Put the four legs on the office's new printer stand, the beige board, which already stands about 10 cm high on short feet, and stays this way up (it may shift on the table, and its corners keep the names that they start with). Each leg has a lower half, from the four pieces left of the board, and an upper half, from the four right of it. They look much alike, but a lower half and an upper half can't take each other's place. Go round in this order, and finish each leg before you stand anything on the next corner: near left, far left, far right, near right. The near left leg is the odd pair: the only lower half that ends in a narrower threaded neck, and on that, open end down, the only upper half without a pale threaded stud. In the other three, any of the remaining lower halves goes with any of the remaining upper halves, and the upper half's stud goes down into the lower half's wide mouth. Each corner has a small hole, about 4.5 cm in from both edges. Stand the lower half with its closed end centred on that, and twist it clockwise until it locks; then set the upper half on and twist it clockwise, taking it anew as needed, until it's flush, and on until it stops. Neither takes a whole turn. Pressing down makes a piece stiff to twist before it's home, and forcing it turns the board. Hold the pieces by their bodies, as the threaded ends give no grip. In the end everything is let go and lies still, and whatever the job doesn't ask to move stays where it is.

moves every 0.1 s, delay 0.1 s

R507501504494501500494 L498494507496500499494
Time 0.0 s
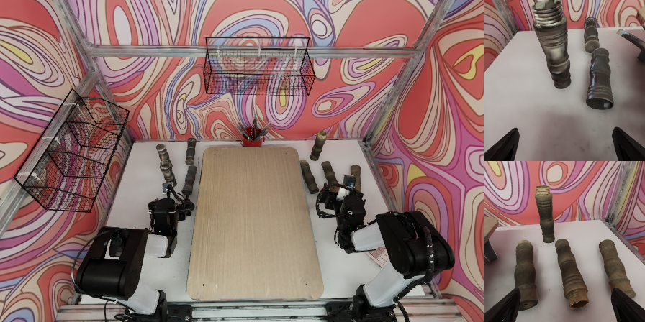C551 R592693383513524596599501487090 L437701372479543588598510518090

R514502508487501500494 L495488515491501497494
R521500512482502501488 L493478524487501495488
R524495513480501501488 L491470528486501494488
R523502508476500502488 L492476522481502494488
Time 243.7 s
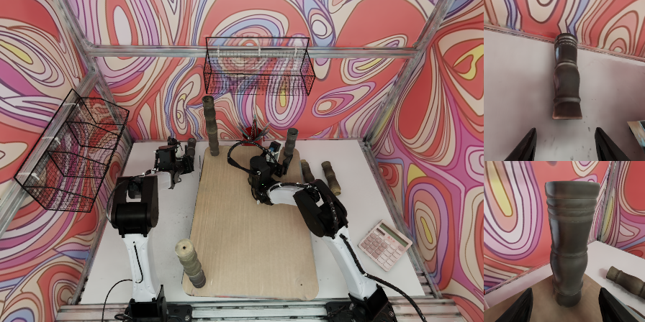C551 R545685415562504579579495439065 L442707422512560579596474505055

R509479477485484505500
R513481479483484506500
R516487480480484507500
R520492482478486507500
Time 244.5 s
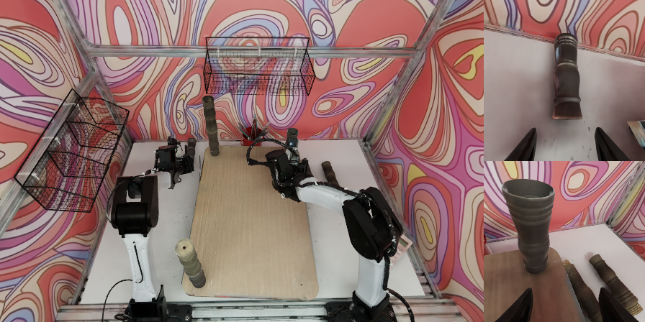C551 R556679403539543581592482465065 L442707422512560579596474505055

R523496492476489510500
R522491496477489511500
R522489498478489511500
R523491499478489511500
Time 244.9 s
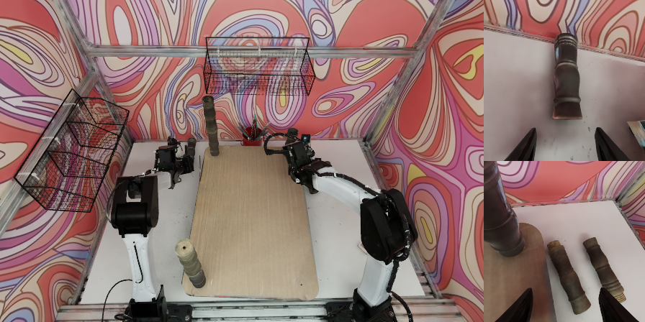C551 R566683402531566569595481475065 L442707422512560579596474505055

R524495499477488510500
R524504500475488509500
R524516500473487508500
R524526499472487507500
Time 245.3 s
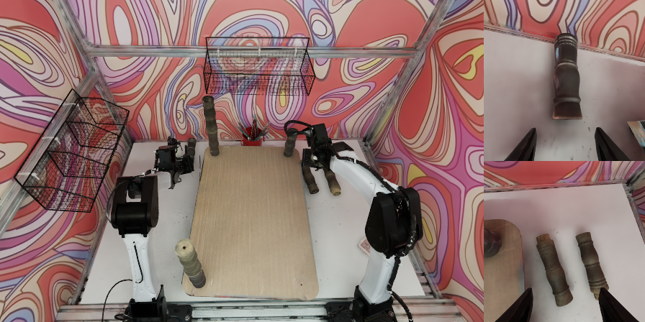C551 R576681404521582554598486484065 L442707422512560579596474505055

R525530497473487507500
R524528497475487508500
R523526498477488508500
R513515496485490507500
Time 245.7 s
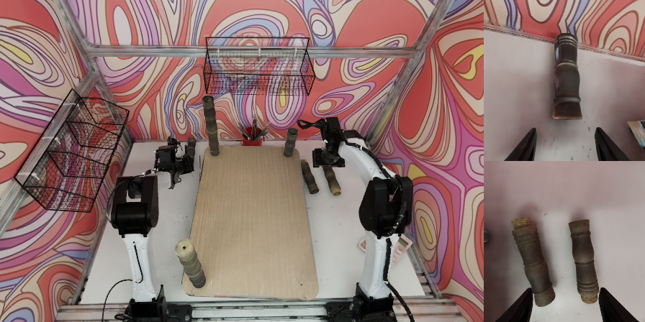C551 R587692406513594531599489494065 L442707422512560579596474505055

R510514495487490506500
R510512495489491506500
R510511501490491506500
R508509500493493505500
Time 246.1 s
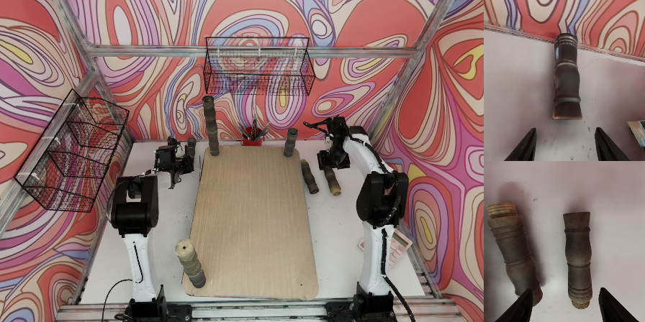C551 R590698406507598520600493501065 L442707422512560579596474505055

R509508498494494505500
R507504498495494505500
R506503501497494505500
R507503501497495504500
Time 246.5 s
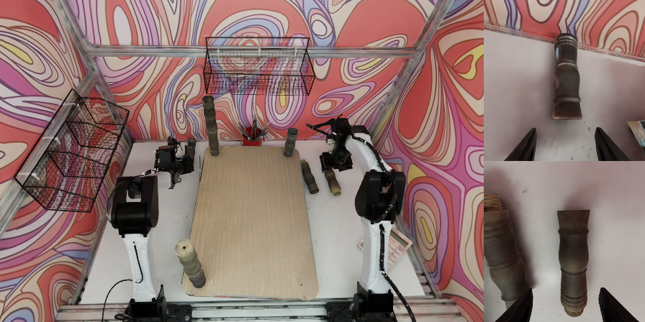C551 R594702406504599514600495505065 L442707422512560579596474505055

R506503500497495504500
R506502501498495504500
R505502501498495504500
R505502500498496504500
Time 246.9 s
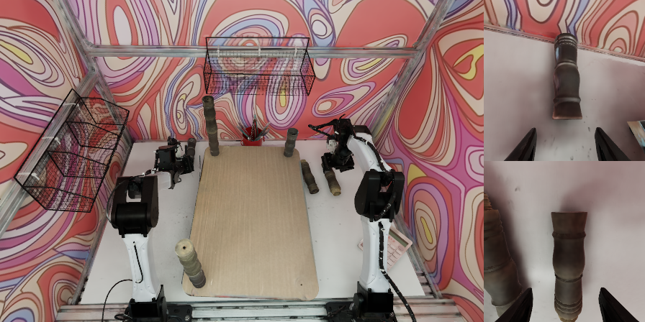C551 R596704406502599511600497507065 L442707422512560579596474505055

R504500501498497503500
R502498500499497503500
R500496499500497503500
R500496499500497503500
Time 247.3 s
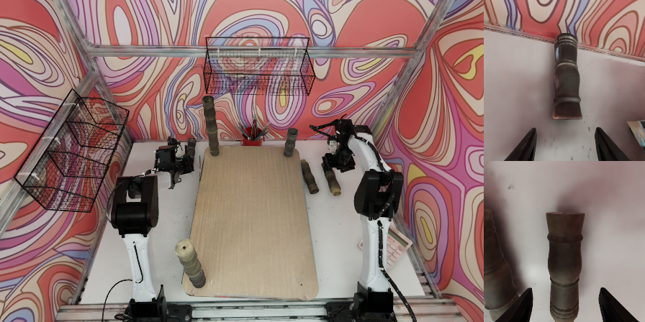C551 R597705407502600509600498508065 L442707422512560579596474505055

R500496499500498503500
R500496499500498503500
R501496500
R500496501
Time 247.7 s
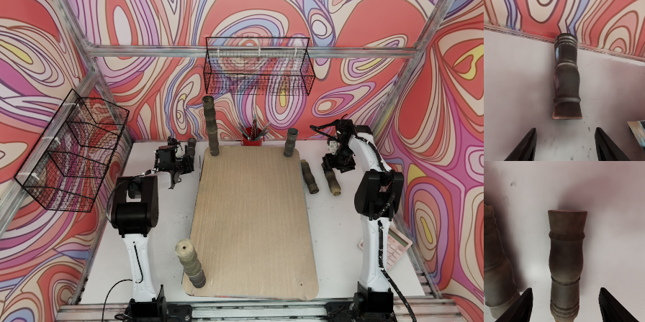C551 R597705406500600509600500509065 L442707422512560579596474505055

R500496501
R499498501
hold
hold
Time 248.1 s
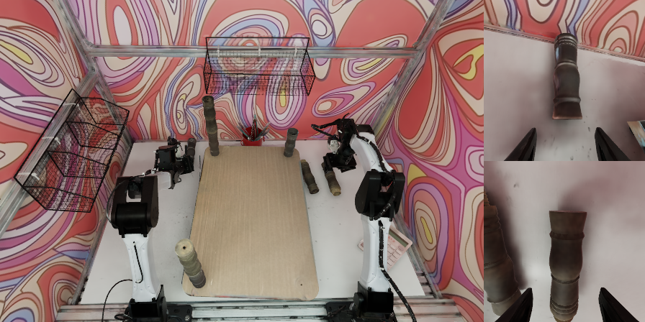C551 R597704406499600509599501510065 L442707422512560579596474505055

hold
R500509499500502499500
R500518498500503500500
R500519498500503500500
R501516500501503499500
R501509506504503499500
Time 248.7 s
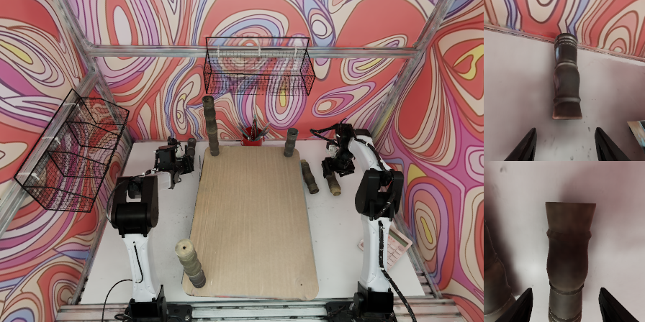C551 R597710405498600506600501510065 L442707422512560579596474505055

R501510505504503499500
R500510504503503499500
R500506503503502499500
R501503504503502499500
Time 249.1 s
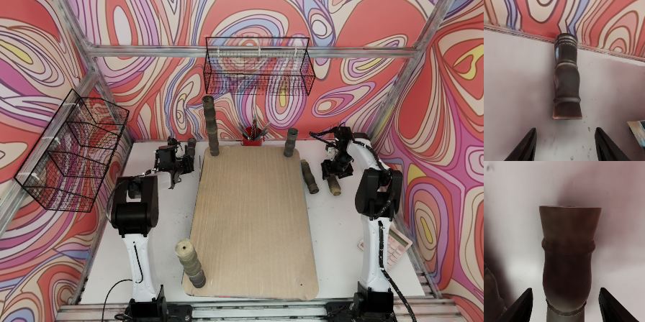C551 R597714406498600508600501509065 L442707422512560579596474505055

R501506502502502499500
R501507502
R500509501
R500507500
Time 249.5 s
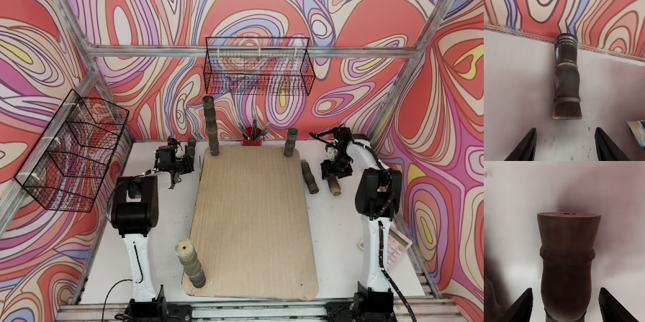C551 R597715407499600509600501509065 L442707422512560579596474505055

R500506499
R501505499500502499494
R501504499500502500494
R501504499500502500488
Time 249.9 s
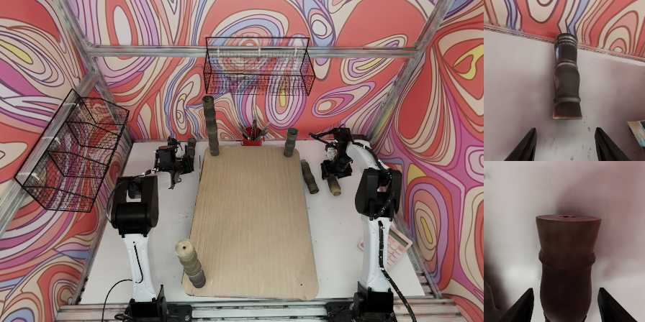C551 R597716407499600510600501509060 L442707422512560579596474505055

R500504499500502499488
R500504498500502499488
R500502499500502499488
R501499500500501500488
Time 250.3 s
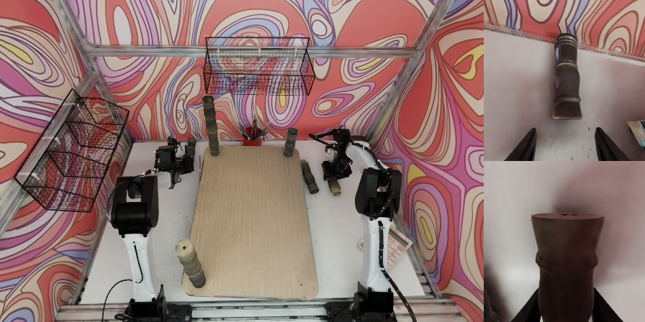C551 R597718406499600509600501507042 L442707422512560579596474505055

R501496502501500500488
R501496502501500500488
R500497502501500500488
R500497502501500500494
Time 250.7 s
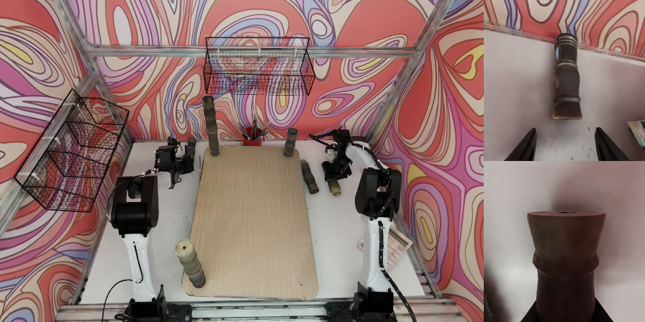C551 R597718406499600509600501507035 L442707422512560579596474505055

R500497502501500500494
R500497502501500500494
R500497502501500500504
R500497502
R500497502
R500497501
R500497501
R500498501
R500498501
R500498501
R500498501
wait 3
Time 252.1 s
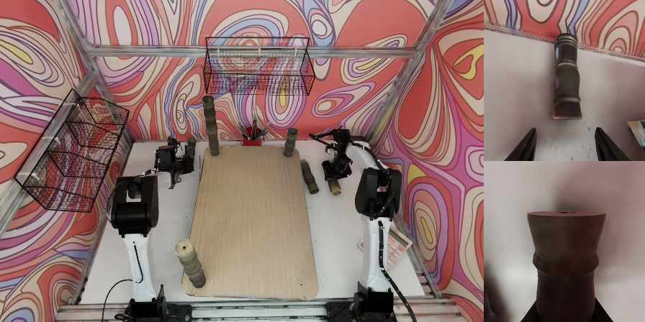C551 R597717406499600509600501507035 L442707422512560579596474505055

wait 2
R500487498
R500475497
R497462496503498503500
R494454495506496506500
R489451495511492511500
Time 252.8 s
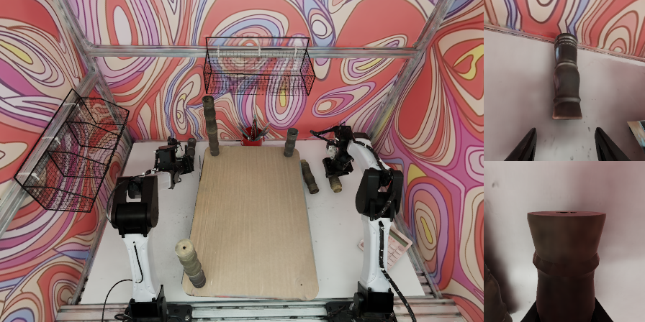C551 R596709407497599513600502507035 L442707422512560579596474505055

R485454497514490515500
R483462497515488517500
R480468502516487518500
R476470505518486519500
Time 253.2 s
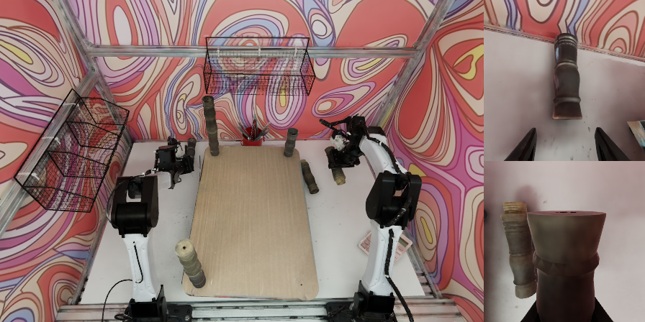C551 R593693406483595527598514515035 L442707422512560579596474505055

R474468507519485519500
R473464508521485519500
R473461509522485519500
R472460508523485519500
